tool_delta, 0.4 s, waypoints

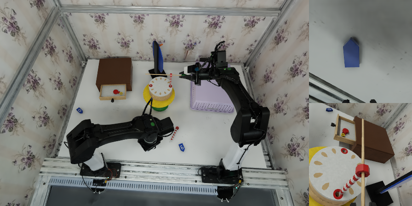R 130 688 559, -90 36 24, 5 -46 89, 11. L -26 868 262, 0 100 1, 81 -1 58, 18. Camera 950, -1 86 50, 100 1 0

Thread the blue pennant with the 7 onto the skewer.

R500500500500500500489 L501490497503499500499
